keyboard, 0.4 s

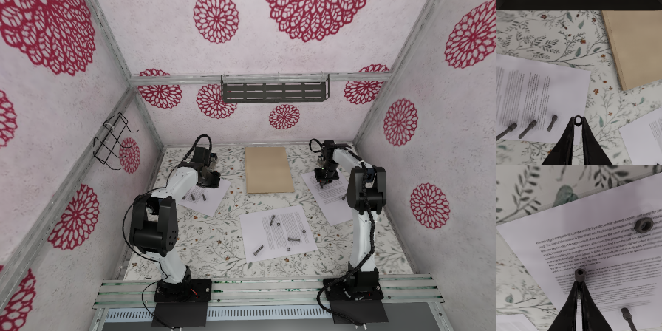R 354 858 583, -1 100 2, 100 1 1, 6. L -163 767 532, 18 89 41, 97 -10 -22, 12. Camera 880, -1 77 63, 100 1 0

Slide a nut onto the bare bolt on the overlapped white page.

R> x6 L> a26 f16 w3 k1 q4 j1 x12
